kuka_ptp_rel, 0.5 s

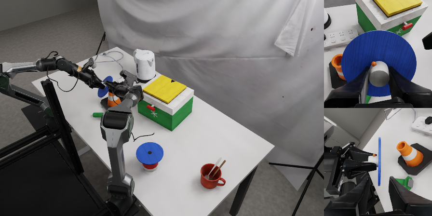R joints 22 97 -70 76 45 -46, 249 97 260, 3 90 -43, 62 -35 -70, 30. L joints -14 52 -39 -16 38 12, 239 195 233, 63 -35 -70, -37 -92 13, 30. Camera -230 -798 1037, 49 55 -68, 75 -67 0

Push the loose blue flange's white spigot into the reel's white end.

R: PTP_REL {A1 0.95, A2 1.35, A3 -0.89, A4 0.41, A5 -0.94, A6 -0.22}
R: GRIP(29.8)
L: PTP_REL {A1 0.00, A2 -0.01, A3 0.10, A4 -0.04, A5 -0.10, A6 0.04}
L: GRIP(17.6)
